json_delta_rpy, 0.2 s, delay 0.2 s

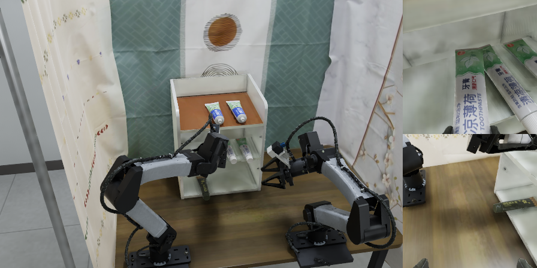R 127 -108 209, 22 90 -38, 97 -24 -2, 71. L 257 45 235, 89 -25 -39, -30 -95 -5, 28. Camera -862 248 1061, 83 -12 -55, -15 -99 -1

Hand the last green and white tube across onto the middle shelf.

{"right": {"position": {"x": 0.2, "y": 0.1, "z": 0.4}, "rotation": {"roll": -0.2, "pitch": -0.1, "yaw": -0.1}}, "left": {"position": {"x": 1.1, "y": 4.0, "z": -5.7}, "rotation": {"roll": -0.3, "pitch": -0.3, "yaw": 2.0}, "grip": 0.00}}
